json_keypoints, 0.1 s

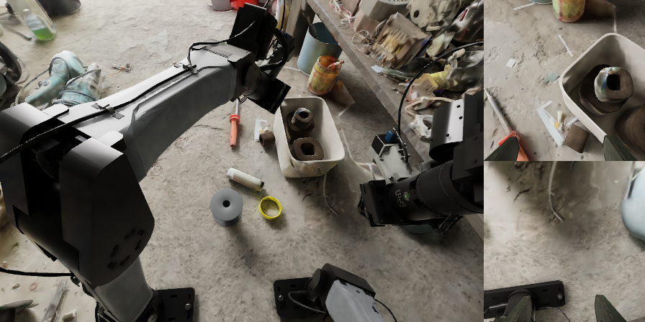R 143 -274 193, 13 -14 -98, -5 -99 14, 52. L 452 -114 196, 52 -50 -70, -70 -71 -2, 68. Camera 58 -2 550, 49 -6 -87, -7 -100 3
{"right": {"points": [126.7, -256.6, 311.0, 144.5, -238.2, 188.4, 140.6, -309.3, 198.2]}, "left": {"points": [390.4, -54.8, 279.2, 421.5, -145.4, 194.7, 483.4, -83.1, 196.3]}}

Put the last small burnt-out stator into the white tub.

{"right": {"points": [126.9, -256.7, 311.0, 144.6, -238.0, 188.4, 140.6, -309.6, 198.2]}, "left": {"points": [375.8, 8.7, 214.6, 379.5, -93.8, 138.4, 457.5, -53.2, 138.2]}}
